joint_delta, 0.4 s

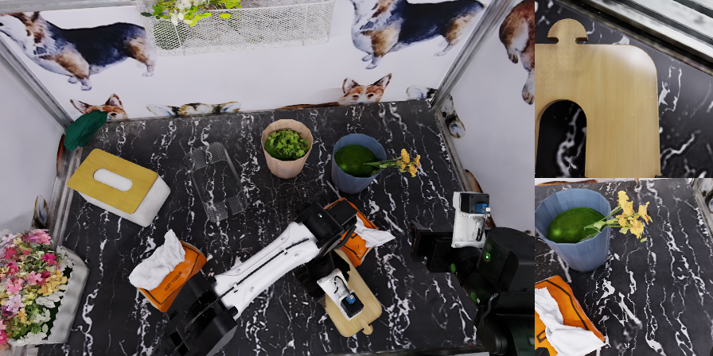R joints -6 43 48 -40 -1 0, 265 -327 238, 81 -6 -59, -7 -100 0, 89. L joints -56 142 129 -83 35 100, 179 -128 75, -51 -25 -82, -44 90 1, 38. Camera 79 5 843, 47 -2 -88, -8 -100 -2

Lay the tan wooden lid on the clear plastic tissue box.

R500500500500500500501 L558389335618504383462
